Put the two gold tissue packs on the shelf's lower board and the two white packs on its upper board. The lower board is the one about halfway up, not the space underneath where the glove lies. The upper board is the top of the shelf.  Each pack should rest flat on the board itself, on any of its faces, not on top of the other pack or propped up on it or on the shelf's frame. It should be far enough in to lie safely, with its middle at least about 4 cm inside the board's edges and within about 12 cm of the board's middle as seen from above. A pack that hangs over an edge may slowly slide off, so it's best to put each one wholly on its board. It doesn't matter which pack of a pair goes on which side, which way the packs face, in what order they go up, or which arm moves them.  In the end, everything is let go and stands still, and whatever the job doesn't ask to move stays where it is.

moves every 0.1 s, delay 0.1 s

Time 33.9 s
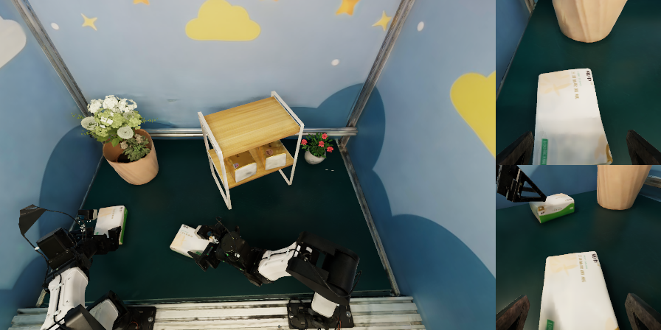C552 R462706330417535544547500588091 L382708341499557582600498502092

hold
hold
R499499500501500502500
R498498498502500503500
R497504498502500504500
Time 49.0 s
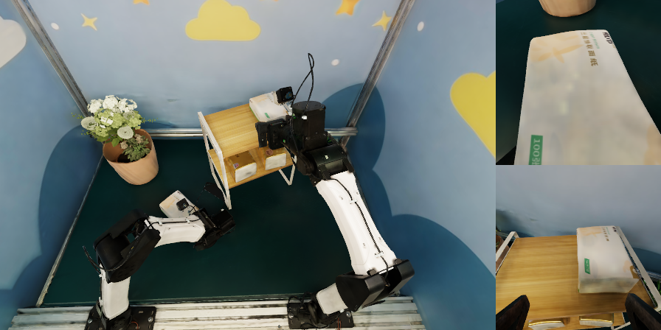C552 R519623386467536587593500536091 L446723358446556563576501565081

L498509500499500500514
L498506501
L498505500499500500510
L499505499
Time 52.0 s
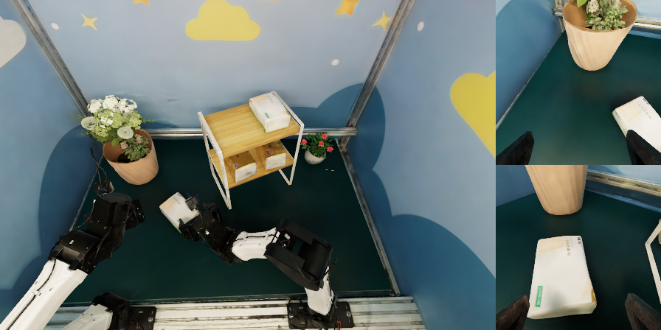C552 R453706355443539572578498563092 L405675344467558575592504538091

R482500505503498503500 L504495504503503497500
R488498503502499502500 L503495503503502497500
R492500503 L502496502
R494501503 L501498501
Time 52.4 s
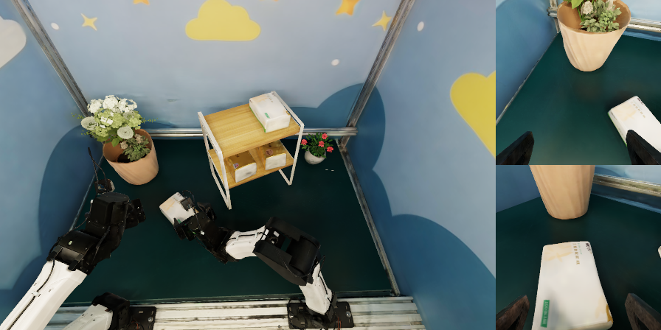C552 R449707356441536572577499564092 L406674344470558576593501536091

R494502503
R494503502
R495503502
R497502501
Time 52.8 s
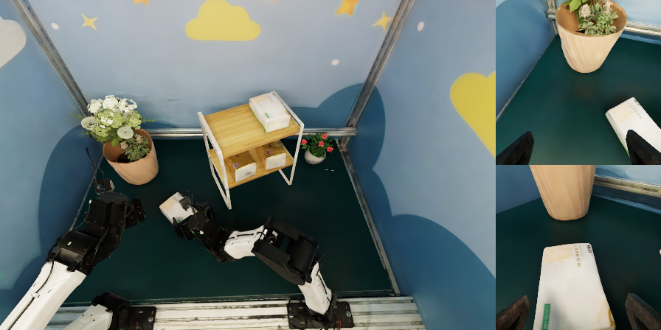C552 R448707357441536572577499564092 L406673345471557577594500535091

hold
hold
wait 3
R496502501500499500500
R492503502
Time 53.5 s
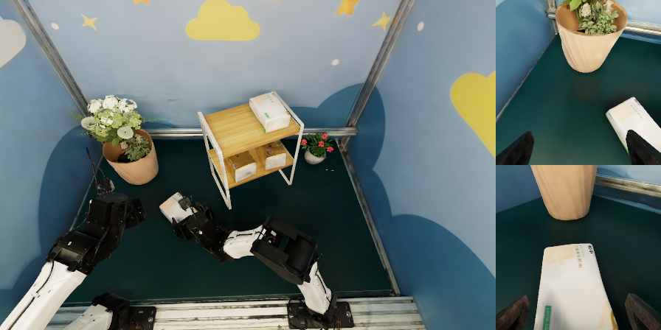C552 R447707357440536572577499564092 L406674345471557577594500535091

R488506503501498502500
R486507504501498503500
R490513503501498502500
R494517502
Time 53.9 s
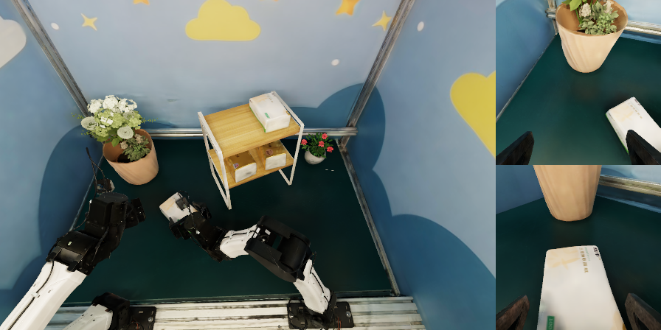C552 R444710358439535571576499565092 L406674345471557577594500535091

R498522501
R499526500
R501529499
R503530498499500499500
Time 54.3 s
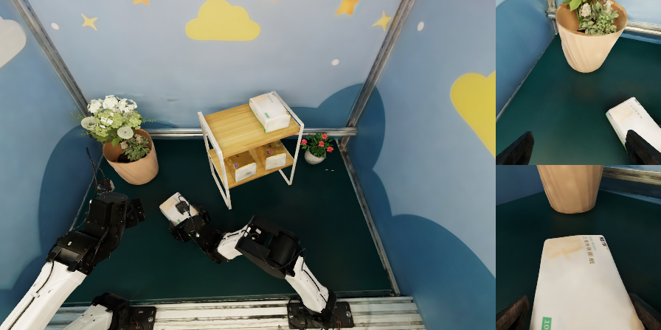C552 R442718358439535571575499566092 L406674345471557577594500535091

R503519498
R503509498
R503502499500500500464
R503502499500500500464
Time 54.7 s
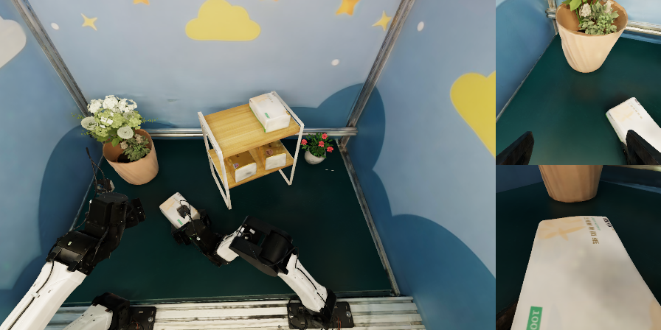C552 R443724358439536571575499566086 L406674345471557577594500535091

R503502499500500500475
R503502499500500500476
R505500498498500497476
R507498497497500495490
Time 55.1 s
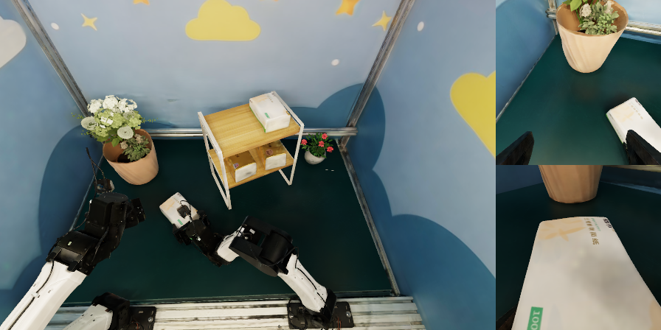C552 R443724358439535571575499566081 L406673345471557577594500535091

R510479497497501494490
R514461496496502493490
R519435493498503495490
R521413493500504498490
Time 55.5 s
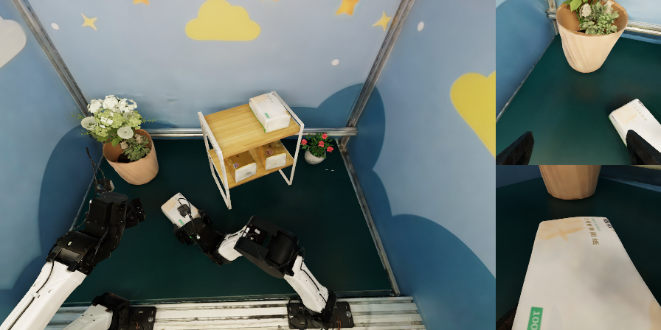C552 R445720357441540570575497566081 L406674345471557577594500535092

R525403491502504500490
R529405490502505500490
R532412489501506498490
R533416488501507497490
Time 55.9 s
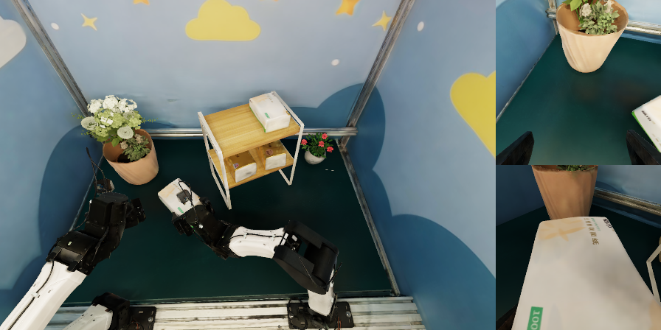C552 R451690354441537571576497565081 L406674345471557577594500535092

R533412489501507498490
R536408488502507499490
R539406488502507500490
R542408487502507499490
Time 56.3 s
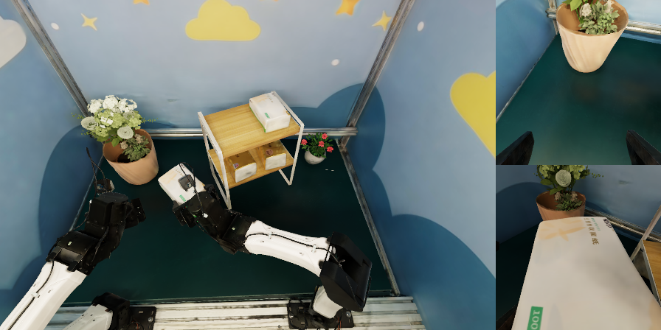C552 R458664351443535574578496562081 L406674345471557577594500535092

R546411487501507499490
R549414487501506499490
R560424494500506500490
R569433502500505501490
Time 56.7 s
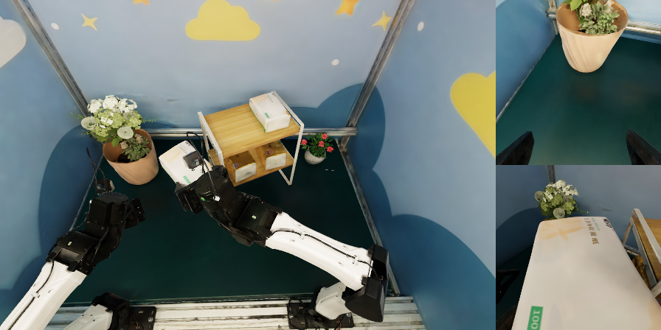C552 R466636348444531577580497560081 L406674345471557577594500535092

R582455514498507501490
R587471519497507500490
R582490519496508499490
R574501518497508499490
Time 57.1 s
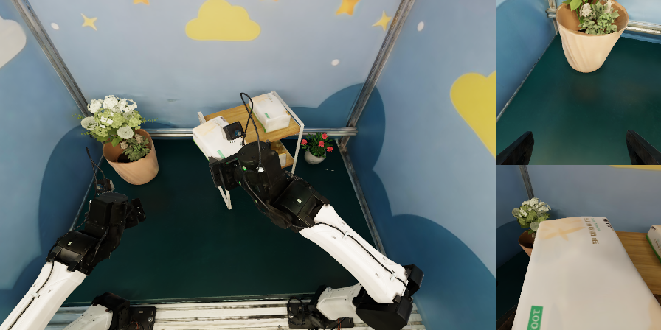C552 R494622358455532583588499548081 L406674345471557577594500535092

R552508510497505499490
R535514504496503498490
R516506497
R507499493
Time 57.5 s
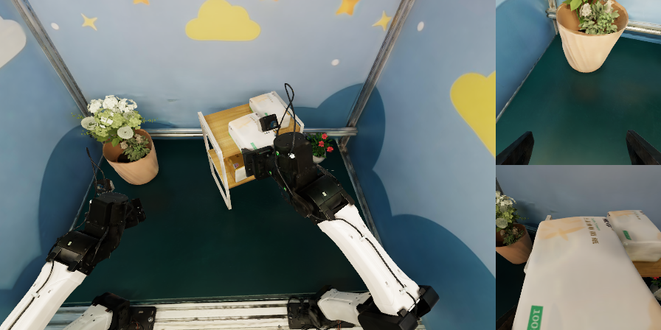C552 R508626364462536585591499541081 L406674345471557577594500535092

R505492491
R506491492
R507491493
R507491493
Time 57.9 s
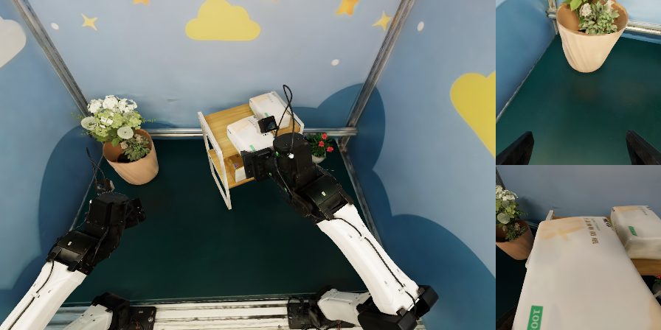C552 R507627363461537584590499543081 L406674345471557577594500535092

R507491494
R505494496
R503497498
hold
